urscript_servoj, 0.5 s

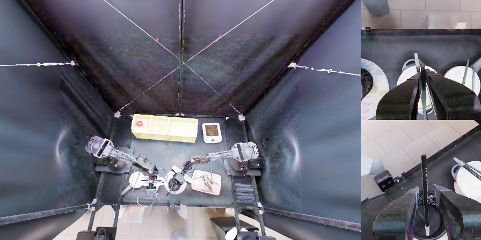R joints 6 9 14 65 40 -91, -186 24 198, -65 52 -55, 60 80 5, 16. L joints -19 -3 13 -30 78 73, -210 170 216, -48 12 -87, -2 99 15, 4. Camera -216 3 1248, 44 -1 -90, 2 -100 2
servoj([0.1069, 0.1562, 0.2525, 1.1430, 0.6912, -1.5948]) # right
rq_move(188) # right
servoj([-0.3253, -0.0482, 0.2294, -0.5274, 1.3544, 1.2714]) # left
rq_move(236) # left

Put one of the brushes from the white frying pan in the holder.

servoj([0.0564, -0.0585, 0.4261, 0.8857, 0.7264, -1.3296]) # right
rq_move(185) # right
servoj([-0.2382, 0.0156, 0.0884, -0.6512, 1.4012, 1.3581]) # left
rq_move(255) # left
